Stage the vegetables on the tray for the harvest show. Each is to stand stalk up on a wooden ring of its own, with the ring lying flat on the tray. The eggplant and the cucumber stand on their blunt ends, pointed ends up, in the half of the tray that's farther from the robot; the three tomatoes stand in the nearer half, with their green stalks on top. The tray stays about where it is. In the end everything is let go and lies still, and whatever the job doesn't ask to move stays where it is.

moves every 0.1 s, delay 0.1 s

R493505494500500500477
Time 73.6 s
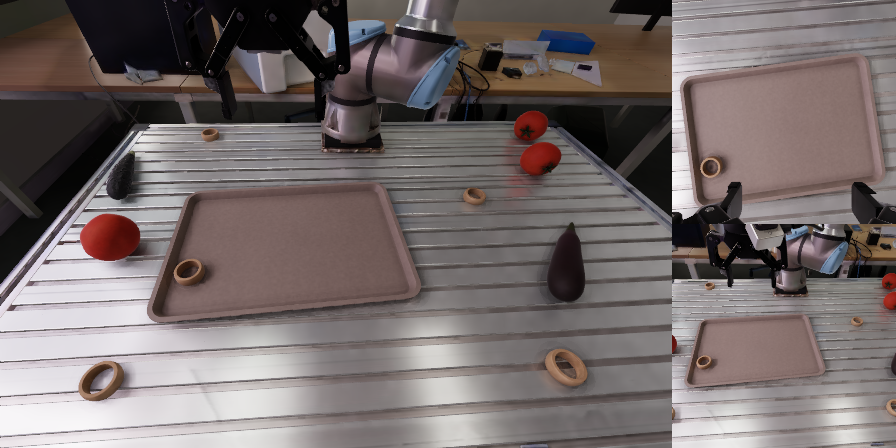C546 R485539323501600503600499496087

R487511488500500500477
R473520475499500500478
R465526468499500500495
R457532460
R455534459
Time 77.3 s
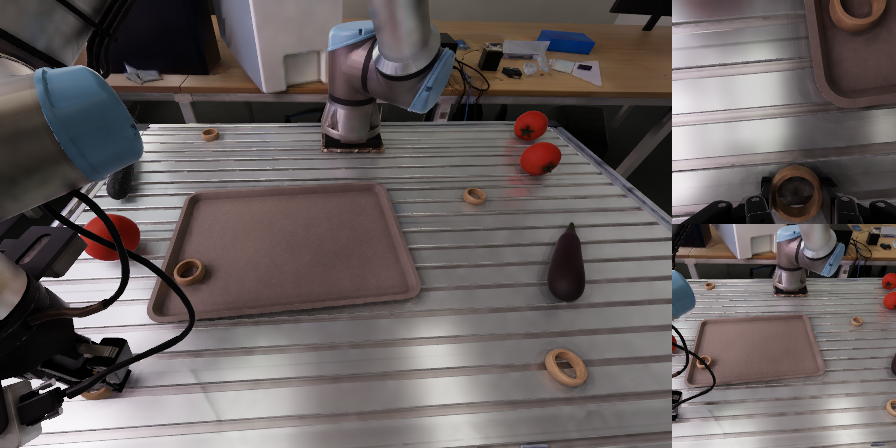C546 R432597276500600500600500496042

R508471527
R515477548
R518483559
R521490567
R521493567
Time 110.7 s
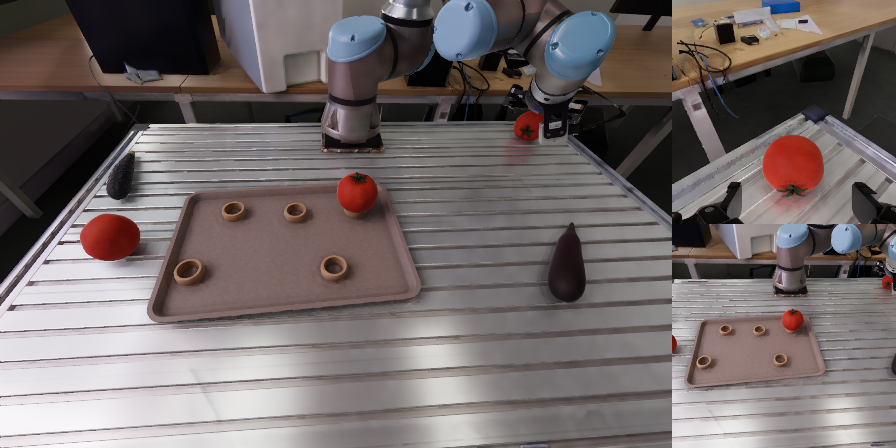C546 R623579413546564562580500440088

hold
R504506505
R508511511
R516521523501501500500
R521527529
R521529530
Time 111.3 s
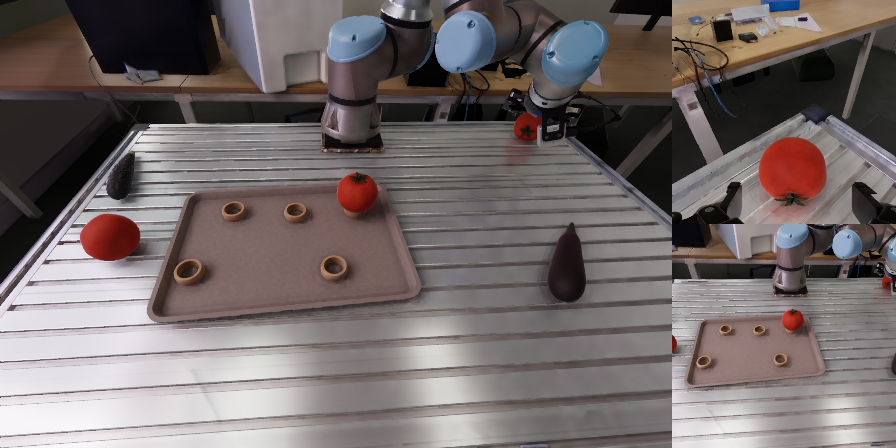C546 R626584418546564561580500440088

R519526526
R513519519
R509514514
R504506506
R501503503
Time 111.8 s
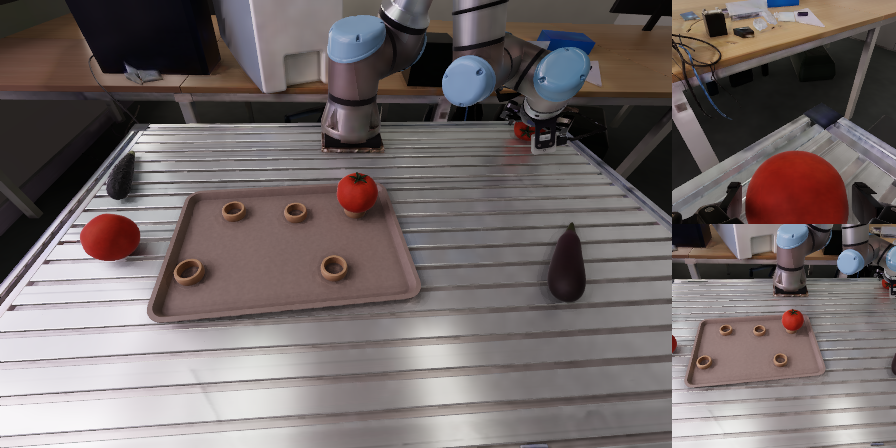C546 R633593427546564561580500440088

hold
hold
R500500500500501500460
R501500500500501500460
R500500500500500501460
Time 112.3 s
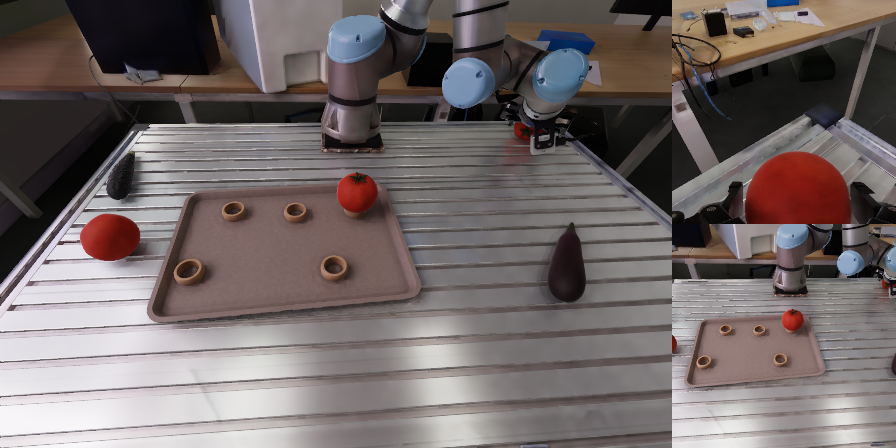C546 R633594428547564561580500439079

R500501500500500501460
R499493500496503503460
R498485499492507506460
R484476491487511511490
R471474482484514514490
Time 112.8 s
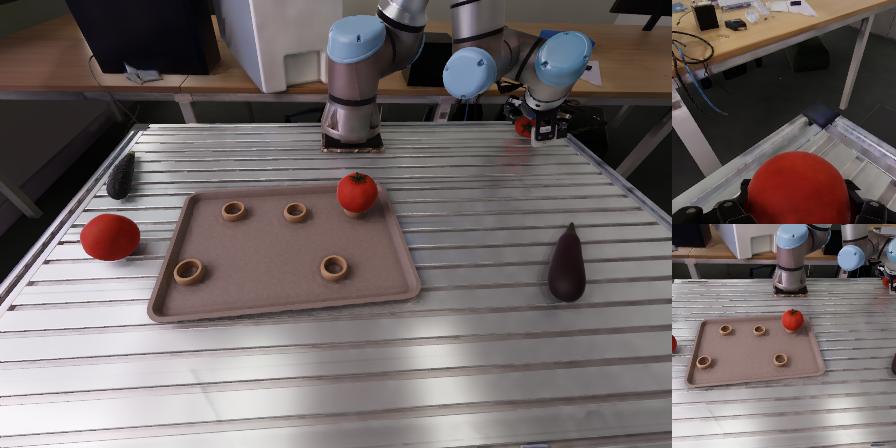C546 R633591427546570555576501435071

R453477473484515515490
R445482469485515515490
R438488466488513514490
R438490465489512514490
R437492465490511513490
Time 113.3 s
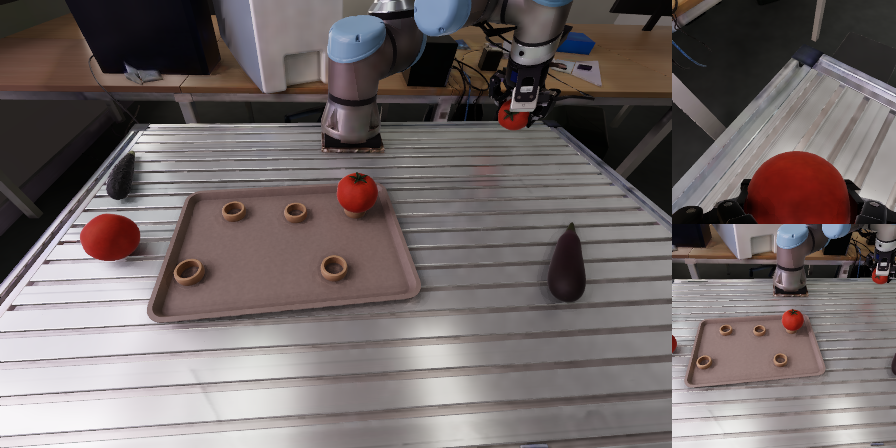C546 R610582415536589528560501420071

R436493465490511514490
R436493465491511514490
R436493465491512514490
R436493465492512514490
R435493465492511514490
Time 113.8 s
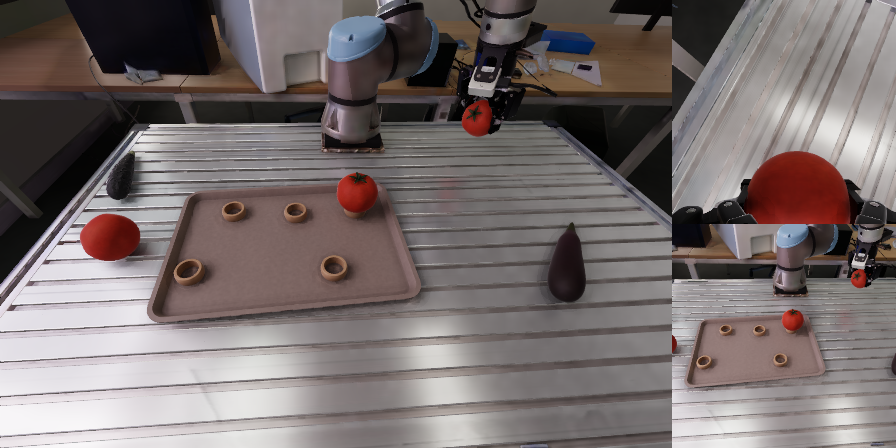C546 R581579400518598509545501411071

R435493465494511515490
R436492465494511515490
R436492465494511516490
R436492465494511516490
R435492465495511516490
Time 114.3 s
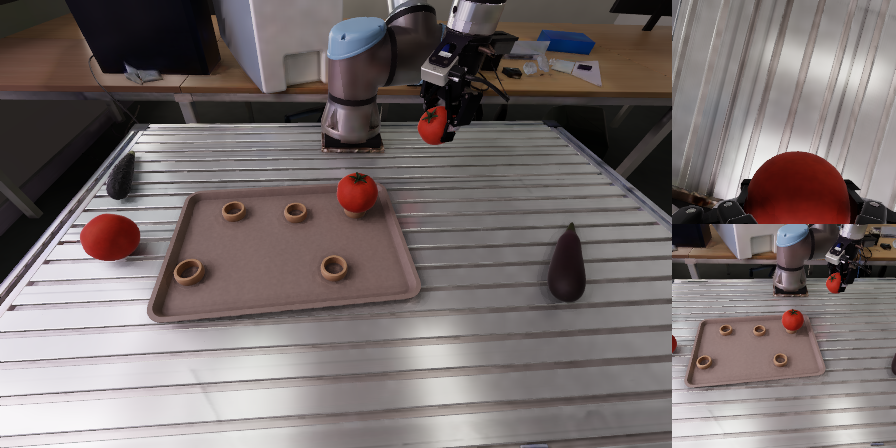C546 R551576384494600499529501404071

R435492465496512515490
R435491465496511516490
R436491465497511516490
R436492465498511516490
R435492465498511516490
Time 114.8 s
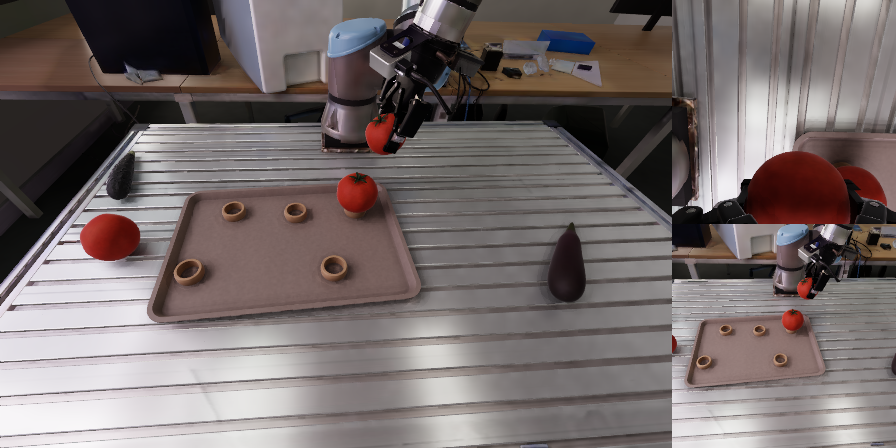C546 R521572369468595497511501401071

R435493466498512517490
R435494466499512518490
R437501467500513518490
R438507468501513519490
R453519476501512517490
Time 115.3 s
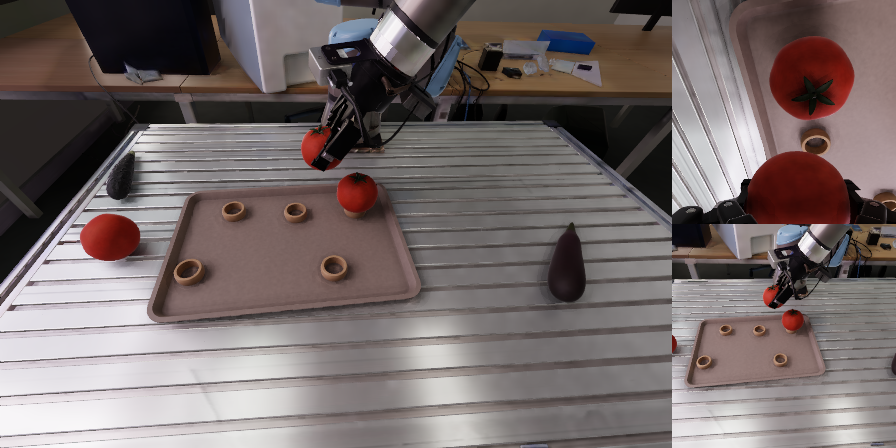C546 R492571354444583505492501400071

R466526482502511516490
R484528492501507511490
R493524496501505508490
R500514500500502503490
R500506499
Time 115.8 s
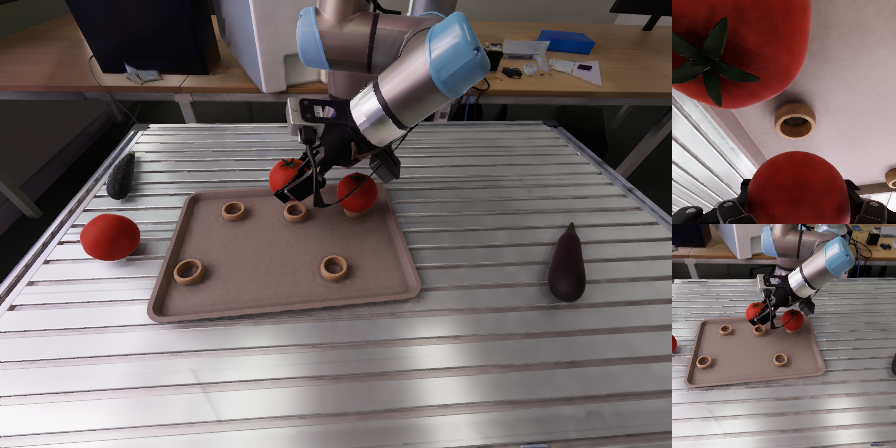C546 R480582349430570515479501402071

R499499498
R499499498
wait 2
R500509499
R500518499
R501521500
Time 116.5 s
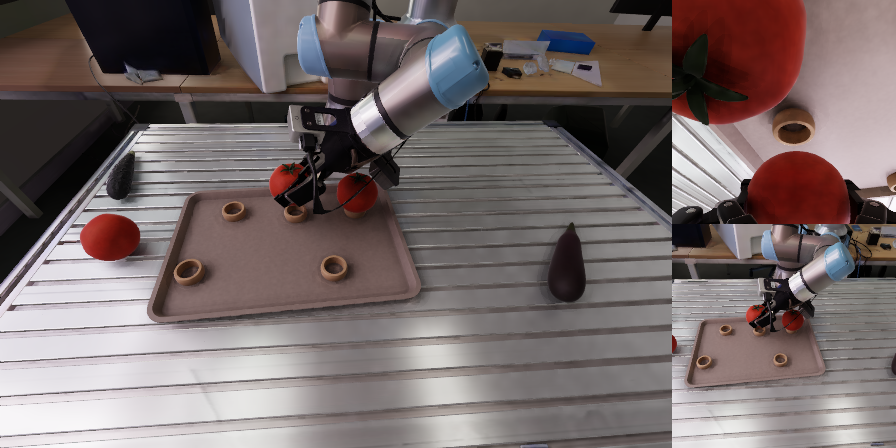C546 R480584348430570516479500402071

R501517501
R501509501
R500504501
R500500501500500500517
R500500501500500500517
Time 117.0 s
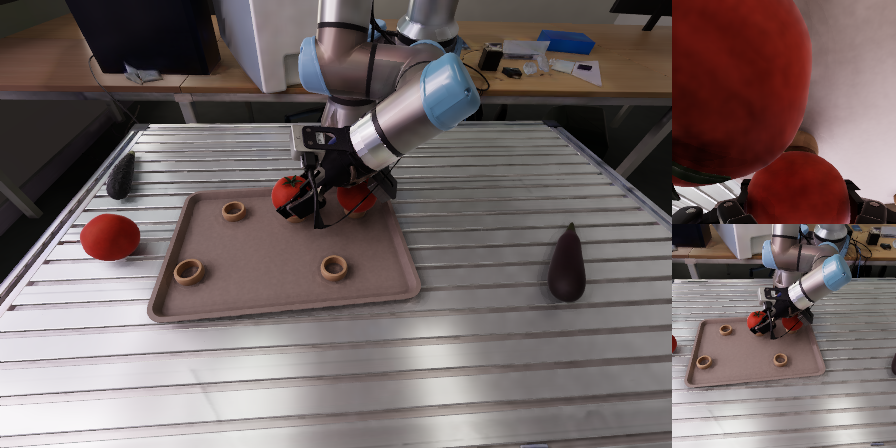C546 R480589348430570516479500402071

R500500501500500500517
R500500500500500500510
hold
hold
R508492498
R515484497
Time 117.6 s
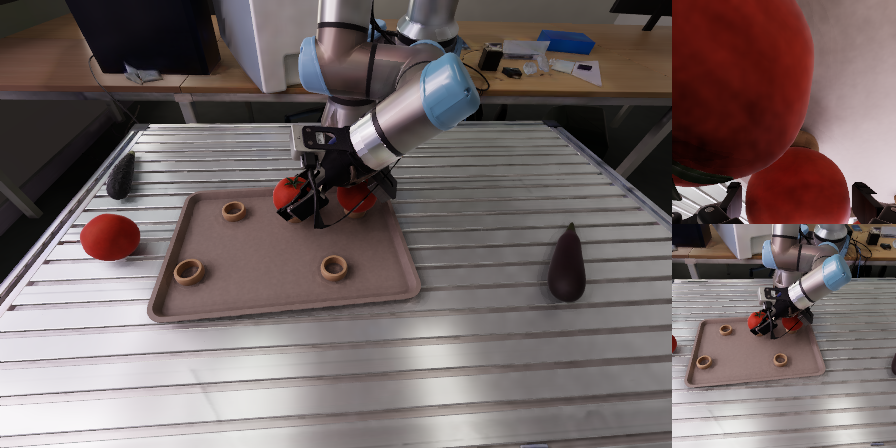C546 R480589349430570516479501402088

R513475493498500496500
R506473491498501492500
R484475488496502484500
R467479487495503478500
R448486487493504473500
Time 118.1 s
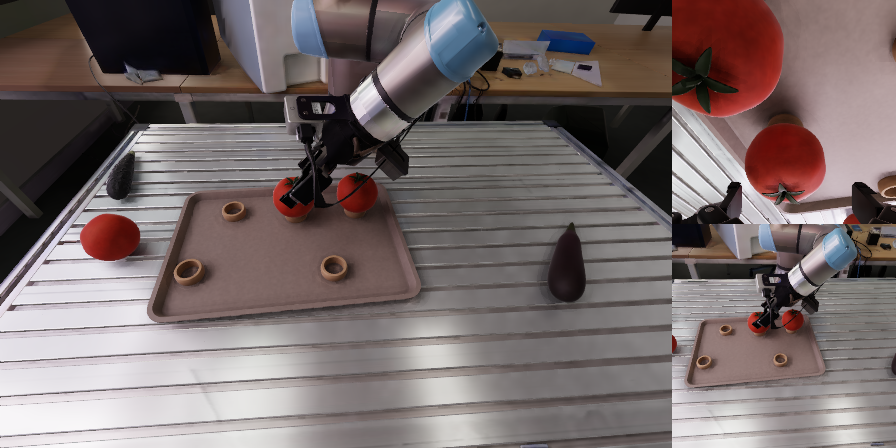C546 R481579345440579514477500403088

R444490487493504473500
R440494488493503473500
R440495489493503473500
R439496489492503473500
R439497489492504473500
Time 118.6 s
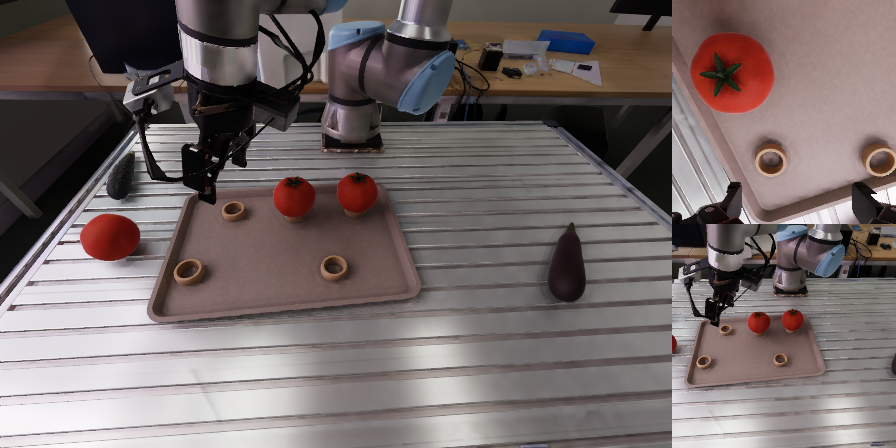C546 R455575340480598506472500404088

R439497489492503474500
R439496488492503473500
R439497489492503473500
R439497489491504473500
R440499489491504473500
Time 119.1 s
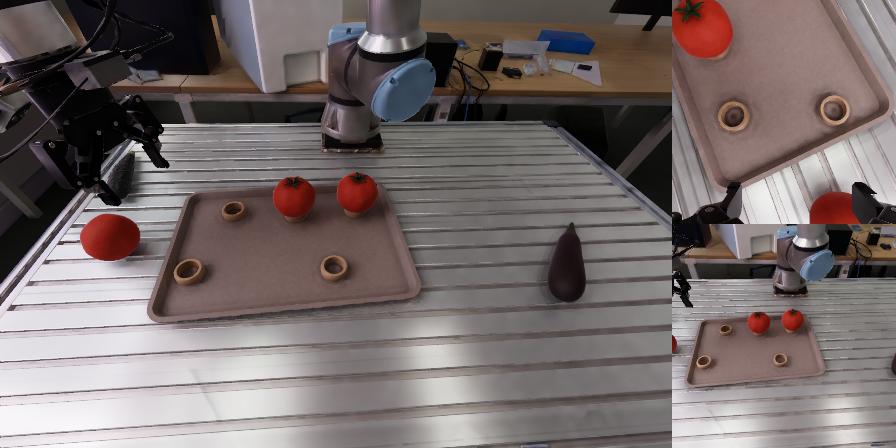C546 R427573335522597492467500406088

R441500489490504473500
R450505490490503475500
R458508492491503477500
R477512495494502484500
R488514498496501488500
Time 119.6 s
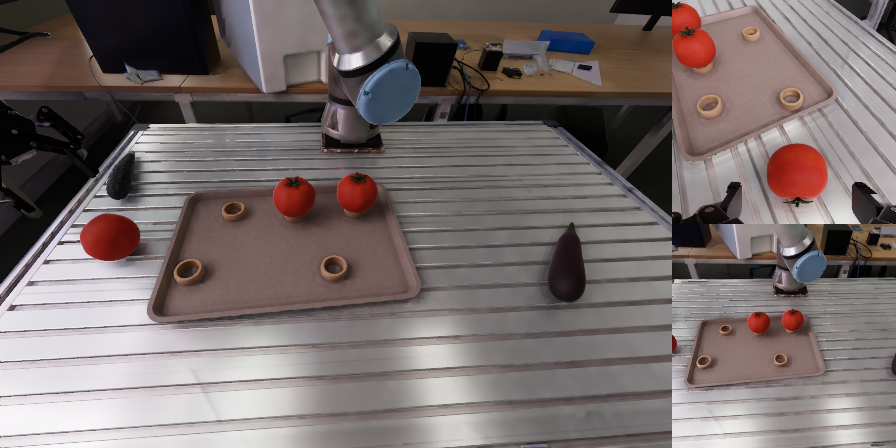C546 R404575331556579477462500408088

R499510500498500495500
R498505500
hold
hold
hold
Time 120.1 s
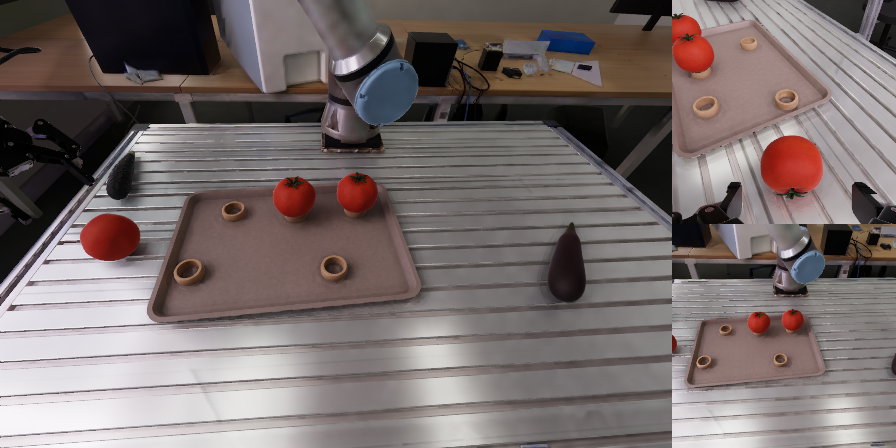C546 R402578331562574474461500408088

R506506498
R512513496
R522524491500501500500
R527530489
R528532488
R524529490
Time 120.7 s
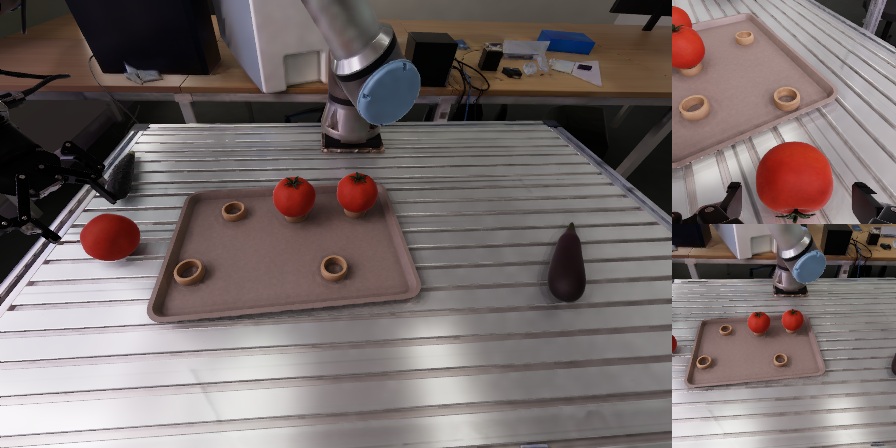C546 R410587328562574474461500408088

R517521492
R513516495
R506508497
R503504499
hold
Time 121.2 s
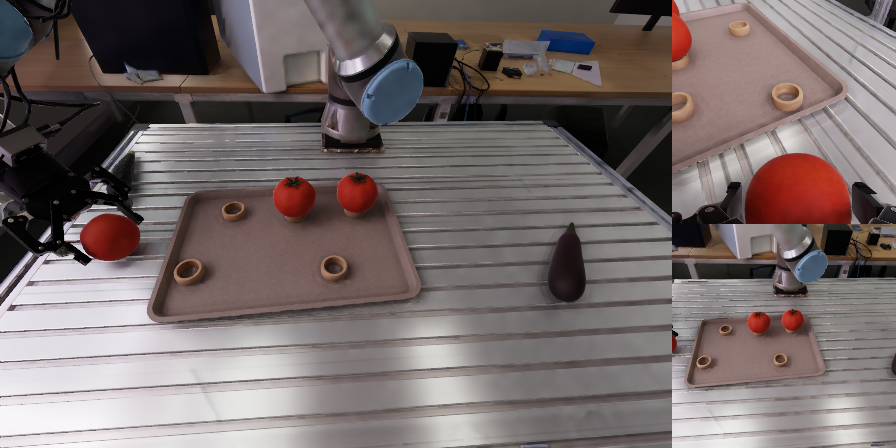C546 R416594325561574474461500408088

hold
hold
R501501500500500499460
R501501500500500499460
R500501500500500500460
R499501500500500500460
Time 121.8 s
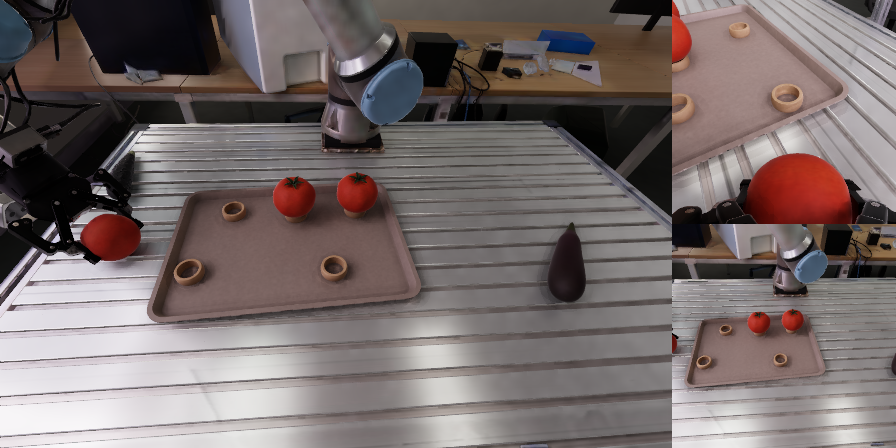C546 R417594325562574474460500408072

R499494500502506504460
R499487500503512507460
R504478503508524514490
R507475505512531518490
R515477510518538521490
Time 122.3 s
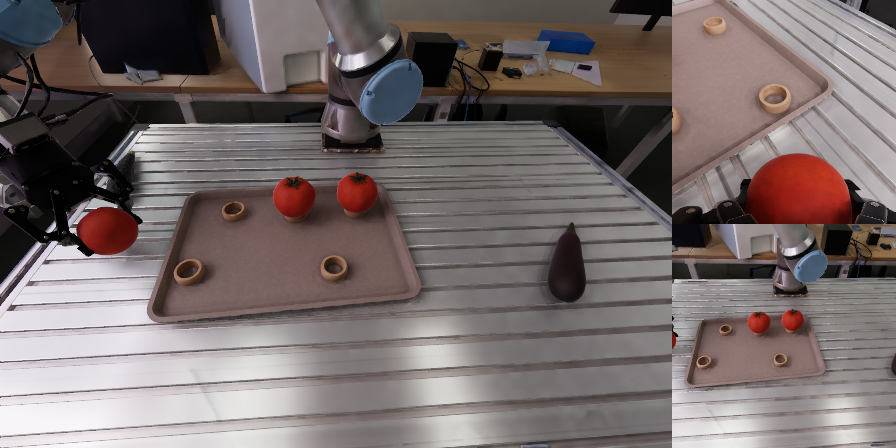C546 R417590325547582468443501418071

R519481512520540520490
R524485516523541517490
R525487517524541514490
R527490518526540510490
R528491519527540507490
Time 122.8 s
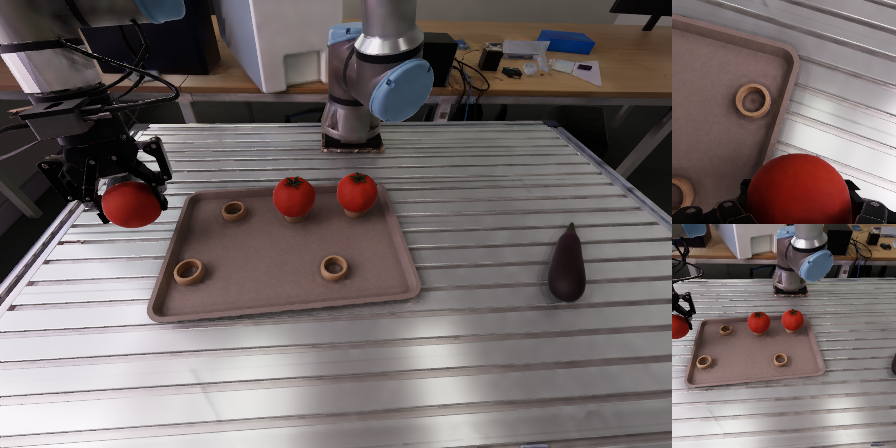C546 R427582332506599485405501468071

R530491519528539503490
R529490519528540500490
R530490518527540496490
R530491519527540493490
R531491518526539489490
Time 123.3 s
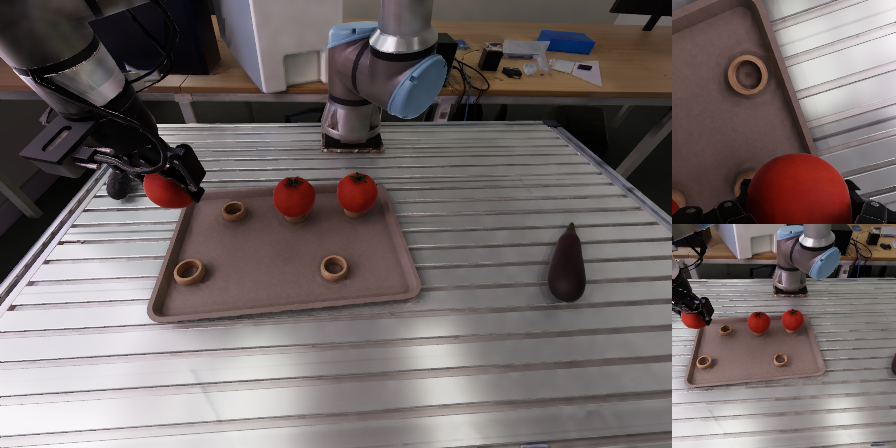C546 R441578340509596527405501531071

R531492517525540486490
R530495516522541482490
R529498515520541480490
R524505512516537479490
R520510509513534480490
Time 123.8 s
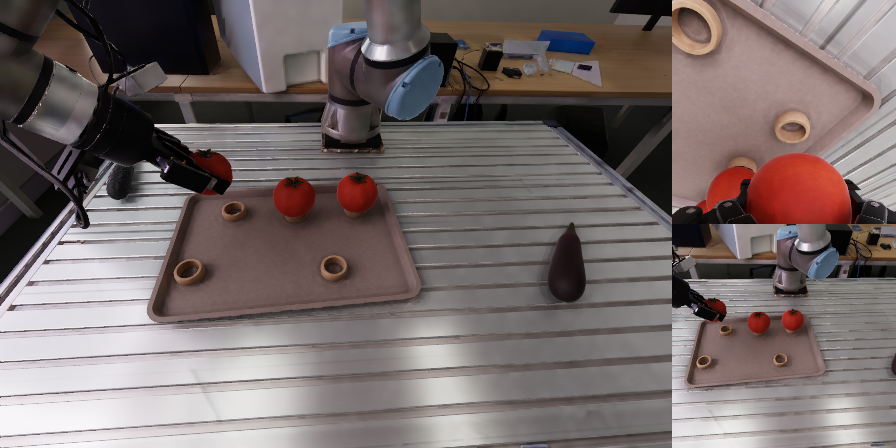C546 R455576348555574539443500582071

R511515505507524485490
R505516502504516490490
R501511500502506496490
R500504500501503499490
hold
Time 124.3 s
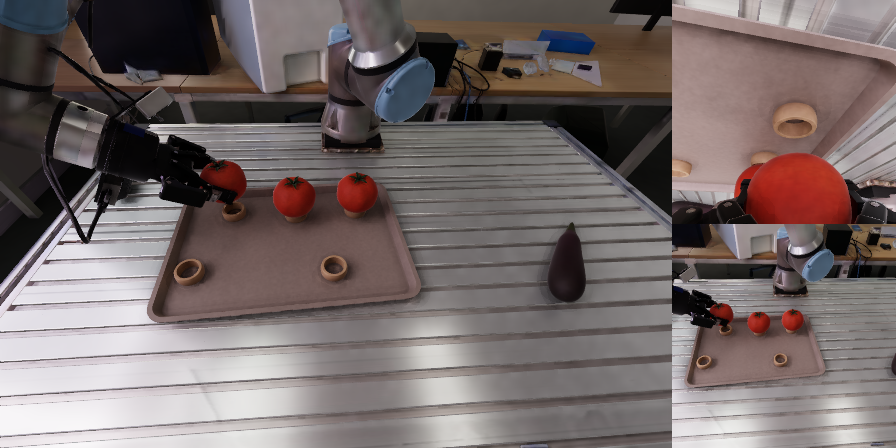C546 R459582349577558525469500595071

hold
hold
hold
R500509500
R501518500
R501521500
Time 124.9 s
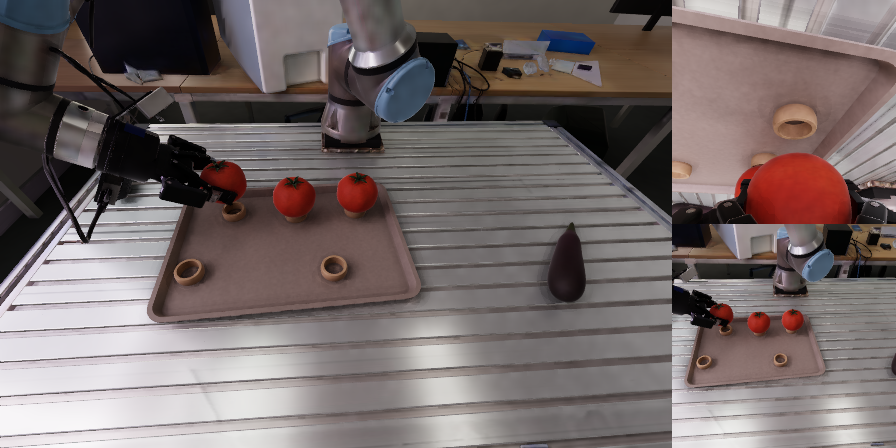C546 R459583349577559525470500595071

R501517500
R500509500
R501505500
R501501500500500499517
R501501500500500499517
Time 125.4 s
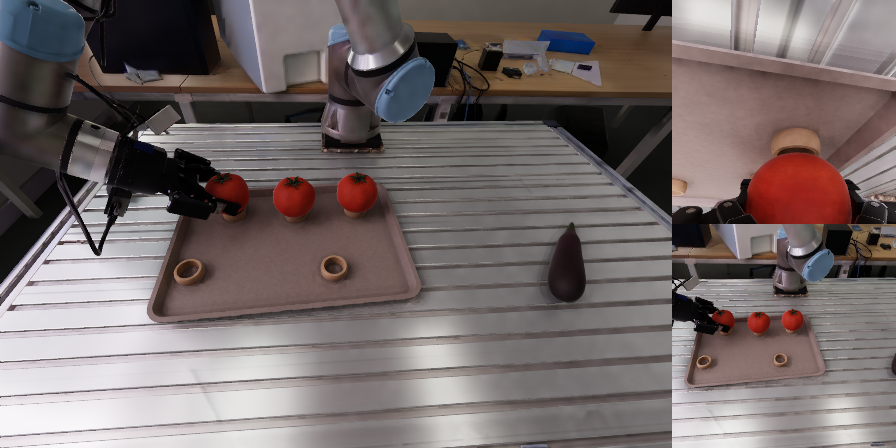C546 R459588349577559525470500595071

R500501500500500499517
R499500500500500500510
hold
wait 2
R491492498
R482485495
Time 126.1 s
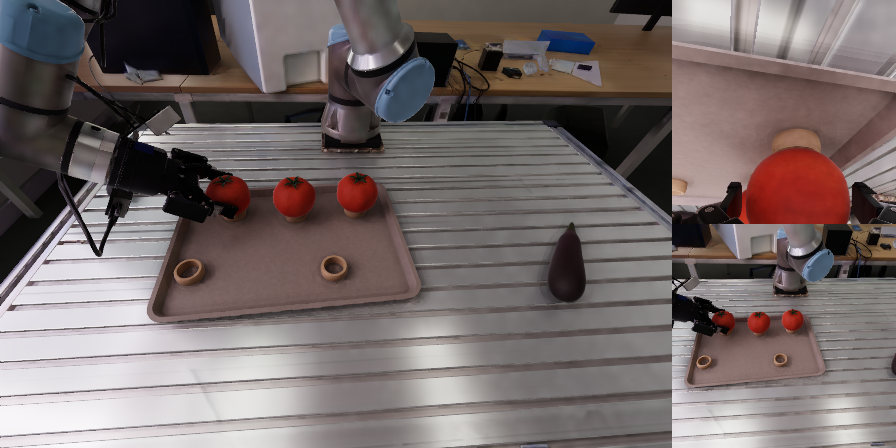C546 R459588349577558525470500595088

R464479496498493506500
R455479500496486512500
R448483509490477520482
R449489514487473523482
R453496520482469525484
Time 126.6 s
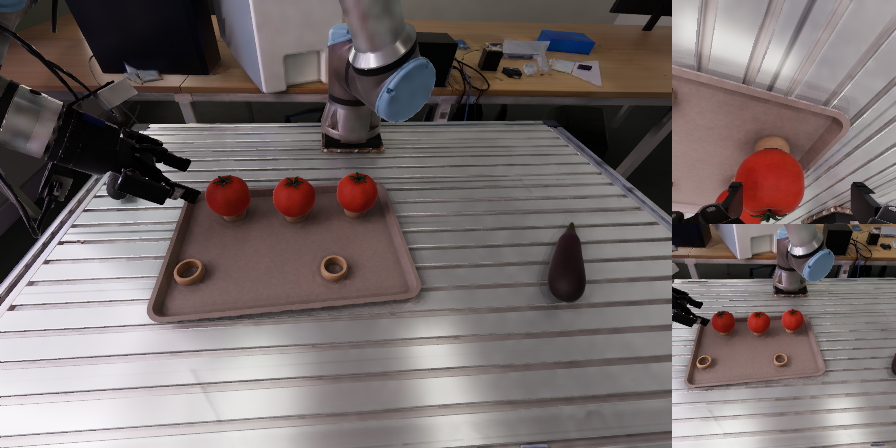C546 R441580350561572533452500588078

R456500521481468524500
R458502523477468522500
R458503523476468520500
R459503523473468516500
R460502521472467514500
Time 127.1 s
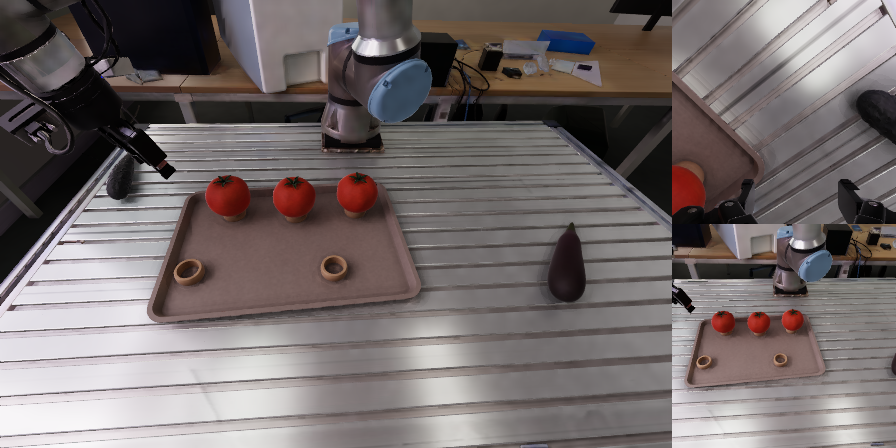C546 R421581360514596522415500553070

R460502521470468510500
R461502521469468509500
R461503521468468504500
R462502521468467502500
R465502520471470498500
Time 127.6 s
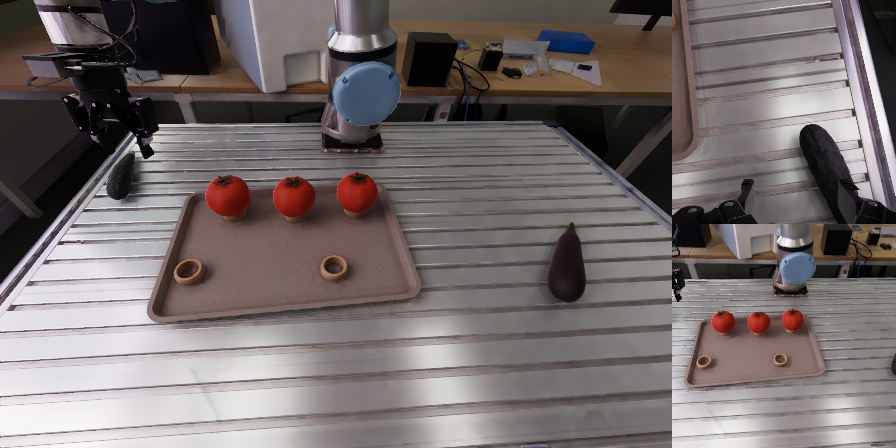C546 R403582370500597476400501503070

R468501519473473497500
R476501513481480496500
R482501510486485497500
R492501504494493498500
R497501502497497499500
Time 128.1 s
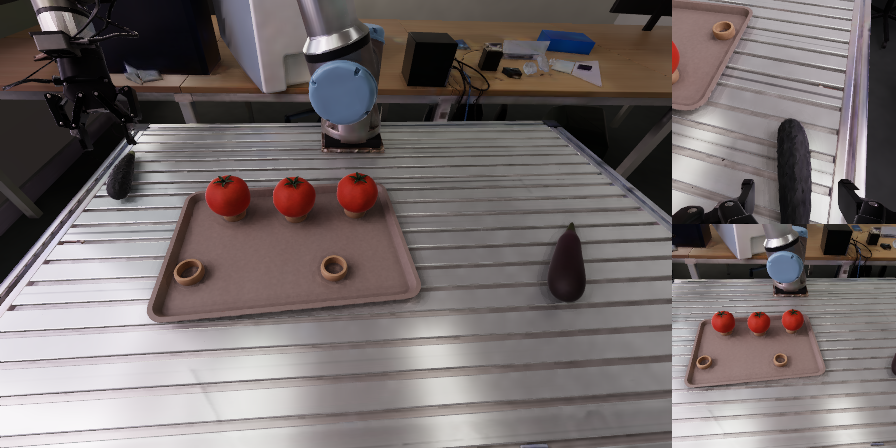C546 R391582377517584448405500469070

hold
hold
R502510493
R505519487
R508531480
R509536477
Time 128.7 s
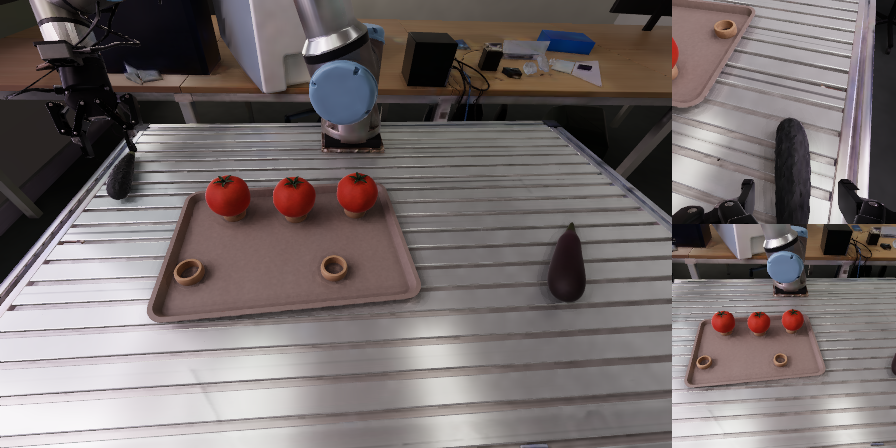C546 R392587375518583447406500467070

R507531481
R506522486
R503509494
R502505496
hold
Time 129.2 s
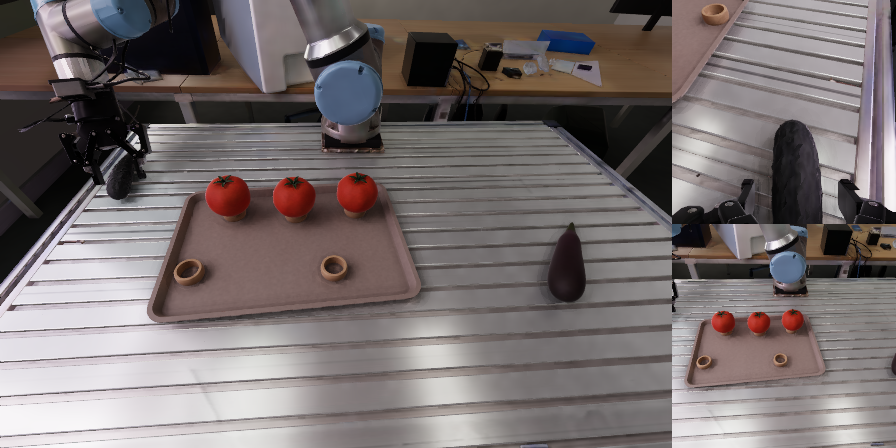C546 R394597368519583447406500467070

hold
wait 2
R500500500500500500460
R500500500500500500460
R500500500500500500460
R500500500500500500460
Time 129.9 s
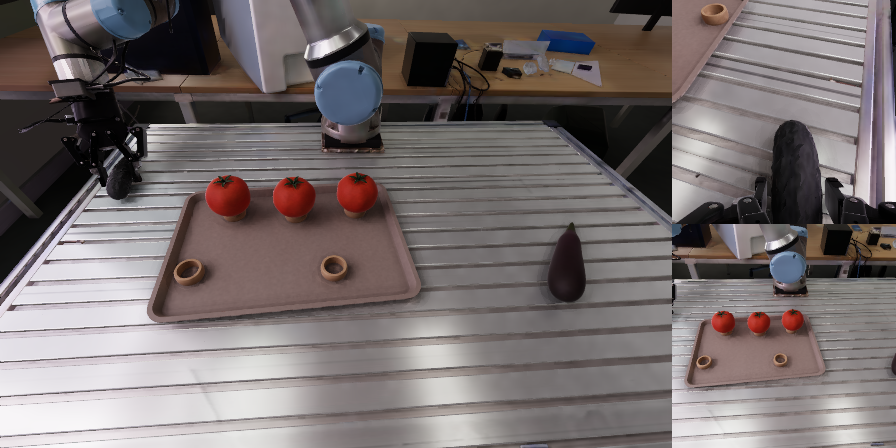C546 R394597368519583447406500467044

R500493500504504502463
R500485500508509503464
R507475494517517504464
R514472487523523505490
R524473477527526504490
